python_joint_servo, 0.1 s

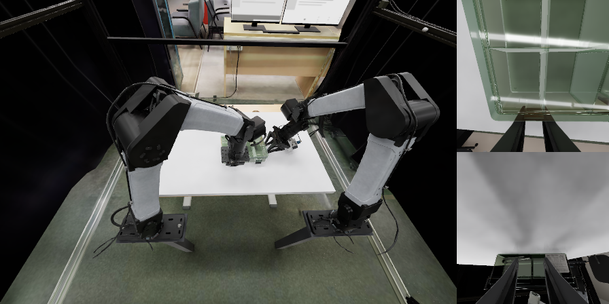R joints 16 112 67 -37 -32 105, 324 -126 27, -4 55 -84, -100 -5 2, 40. L joints -53 111 75 -52 -7 -57, 230 40 39, 11 6 -99, 6 -100 -5, 25. Camera -109 81 571, 60 -4 -80, -3 -100 2
right.servo_j([0.272, 1.963, 1.164, -0.645, -0.566, 1.830])
right.gripper.move(0.040)
left.servo_j([-0.924, 1.937, 1.300, -0.909, -0.119, -0.987])
left.gripper.move(0.025)

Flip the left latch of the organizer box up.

right.servo_j([0.281, 1.964, 1.167, -0.640, -0.542, 1.804])
right.gripper.move(0.029)
left.servo_j([-0.964, 1.911, 1.244, -0.848, -0.139, -1.097])
left.gripper.move(0.042)
